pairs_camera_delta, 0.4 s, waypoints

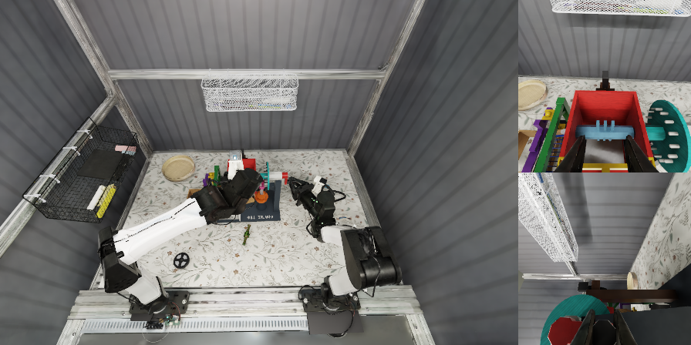R 133 34 862, -52 -66 54, 1 63 78, 16. L -67 0 734, -2 -48 88, 100 -4 0, 35. Camera 894, -1 -63 -78

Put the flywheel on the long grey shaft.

R: position x=-3 y=+0 z=+0 rotation rx=+0.2 ry=-0.6 rz=-0.7 grip=-16 | L: position x=-13 y=+18 z=-12 rotation rx=-7.6 ry=-1.0 rz=+2.5 grip=+40
